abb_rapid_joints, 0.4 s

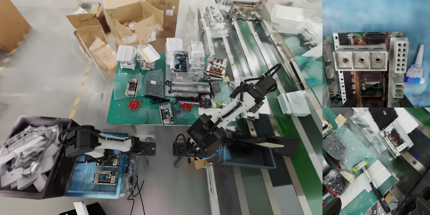R joints -53 76 79 -59 -6 -9, 215 -410 240, 41 -38 -83, -68 -74 0, 94. L joints 103 123 23 21 3 14, -42 378 -153, 1 19 -98, 100 -2 0, 51. Camera -185 36 905, 46 -1 -89, 2 -100 2
T_ROB_R: MoveAbsJ [-52.5,76.3,78.6,-59.0,-5.8,-8.6], vmax, fine, tool0;
T_ROB_R: g_MoveTo 93.8;
T_ROB_L: MoveAbsJ [103.2,123.5,23.2,21.0,2.9,13.9], vmax, fine, tool0;
T_ROB_L: g_MoveTo 51.2;

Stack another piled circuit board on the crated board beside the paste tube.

T_ROB_R: g_MoveTo 94.0;
T_ROB_L: MoveAbsJ [102.9,126.4,23.6,23.8,2.5,13.2], vmax, fine, tool0;
T_ROB_L: g_MoveTo 68.0;
